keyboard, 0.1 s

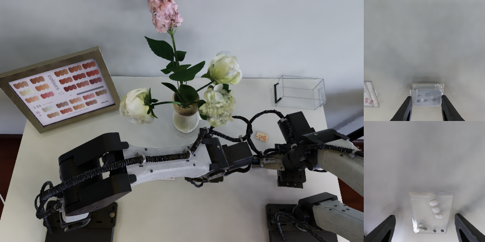R 302 777 150, 1 100 -4, 8 4 100, 77. L 57 765 142, -2 100 8, 100 3 -3, 39. Camera 791, 0 93 37, 100 0 0

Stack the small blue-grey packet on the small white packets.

L> x11
